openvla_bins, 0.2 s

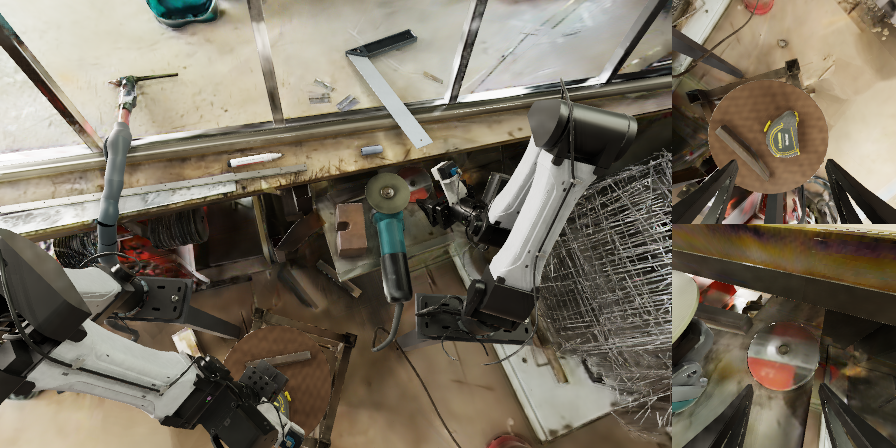R 231 -70 882, -49 -38 78, 81 -54 24, 69. L -131 342 677, 24 49 83, -53 79 -31, 91. Camera 823, 0 -37 -93

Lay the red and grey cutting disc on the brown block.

129 127 128 129 128 129 183 128 128 128 128 128 128 248
